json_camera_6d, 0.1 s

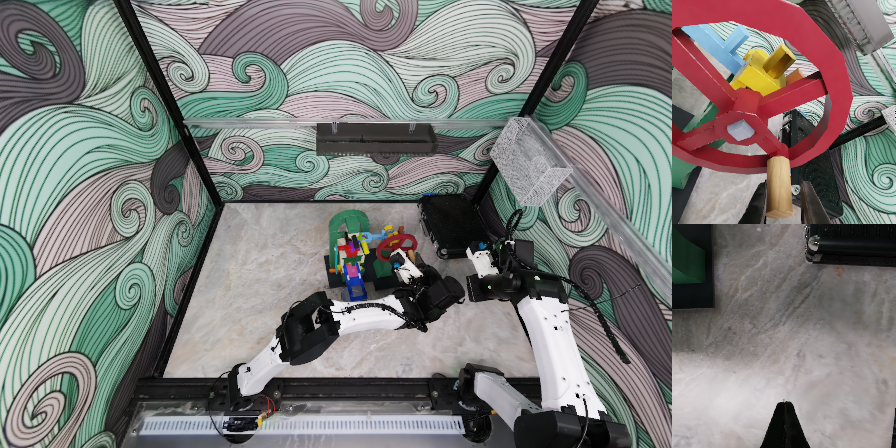R 376 173 766, -7 22 97, 99 -11 9, 0. L 231 102 811, 4 -63 78, 70 -54 -47, 23. Camera 887, 0 -64 -76
{"right": {"position": [0.376, 0.173, 0.766], "rotation": [-0.129, -0.970, 0.207, 0.989, -0.112, 0.094], "gripper": 0.000}, "left": {"position": [0.231, 0.102, 0.811], "rotation": [-0.717, -0.561, -0.415, 0.696, -0.541, -0.472], "gripper": 0.023}}

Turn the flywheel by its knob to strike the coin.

{"right": {"position": [0.376, 0.173, 0.766], "rotation": [-0.130, -0.970, 0.205, 0.989, -0.113, 0.093], "gripper": 0.000}, "left": {"position": [0.233, 0.094, 0.809], "rotation": [-0.730, -0.535, -0.425, 0.684, -0.556, -0.472], "gripper": 0.022}}
